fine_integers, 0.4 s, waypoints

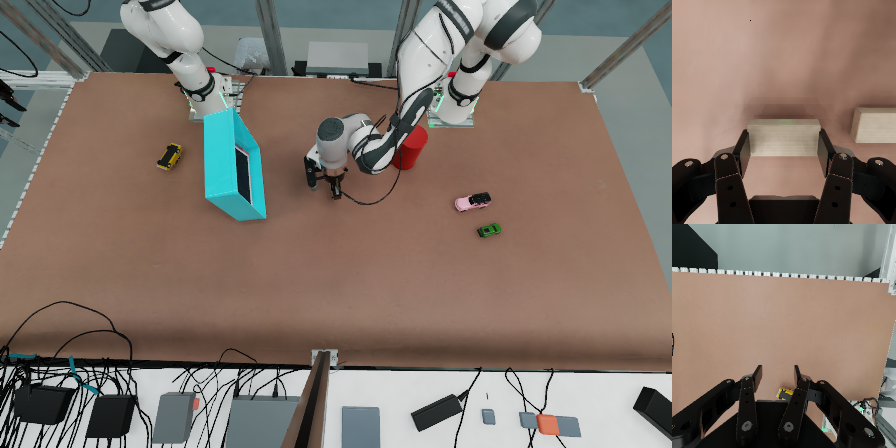R 309 -921 301, 0 0 -100, -100 -2 0, 55. L 394 22 24, 0 2 -100, -98 -19 0, 60. Camera 840 28 931, -32 0 -95, -2 100 1
30883,-92102,30127,-22485,21940,26,5496,39371,2204,2442,-24132,19869,288,5961

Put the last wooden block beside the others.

30884,-92104,30126,-22474,21947,22,5424,39426,1647,1939,-24334,19929,35,1934
